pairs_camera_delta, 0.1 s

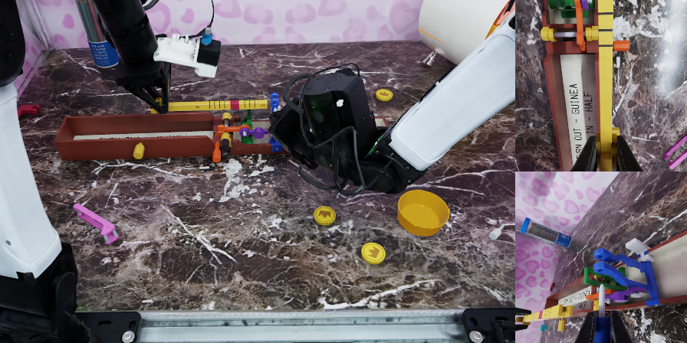R 34 -82 693, -44 -34 83, 62 55 56, 12. L -152 -110 681, 18 67 72, 2 73 -68, 18. Camera 540, -2 -70 -72

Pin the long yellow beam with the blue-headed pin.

R: position x=+0 y=+0 z=+0 rotation rx=-0.1 ry=+0.0 rz=+0.0 grip=-6 | L: position x=+34 y=-27 z=+2 rotation rx=-0.5 ry=-0.7 rz=-0.8 grip=-6
